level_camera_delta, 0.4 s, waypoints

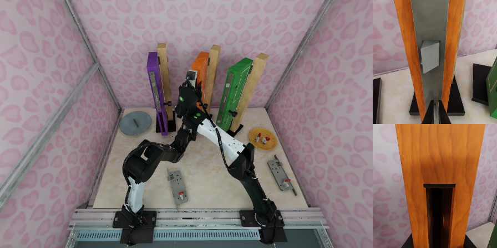R 46 453 618, 36 -8 93, 93 0 -37, 40. L 37 737 582, 37 14 92, 93 -1 -37, 5. Camera 883, 0 78 63, 100 0 0

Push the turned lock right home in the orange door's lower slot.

R500500500500500500460 L502496515503500498501
